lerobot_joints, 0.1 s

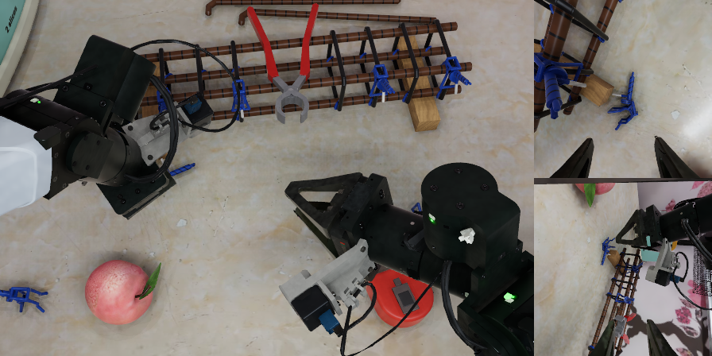R joints 36 74 27 25 -19 -98, 269 -38 151, 52 78 -35, 18 30 94, 31. L joints -26 97 65 -35 -5 33, 351 152 78, 39 -8 -92, -78 -56 -28, 60. Camera 4 -2 710, 47 0 -88, -1 -100 -1
{"right_j1.pos": 36.1, "right_j2.pos": 73.7, "right_j3.pos": 26.7, "right_j4.pos": 25.5, "right_j5.pos": -19.3, "right_j6.pos": -97.7, "right_grip.pos": 33, "left_j1.pos": -26.1, "left_j2.pos": 97.4, "left_j3.pos": 64.5, "left_j4.pos": -34.8, "left_j5.pos": -4.8, "left_j6.pos": 32.7, "left_grip.pos": 64}

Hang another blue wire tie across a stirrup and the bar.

{"right_j1.pos": 36.1, "right_j2.pos": 73.7, "right_j3.pos": 26.7, "right_j4.pos": 25.5, "right_j5.pos": -19.3, "right_j6.pos": -97.7, "right_grip.pos": 32, "left_j1.pos": -25.2, "left_j2.pos": 97.9, "left_j3.pos": 63.9, "left_j4.pos": -33.8, "left_j5.pos": -3.3, "left_j6.pos": 36.7, "left_grip.pos": 64}
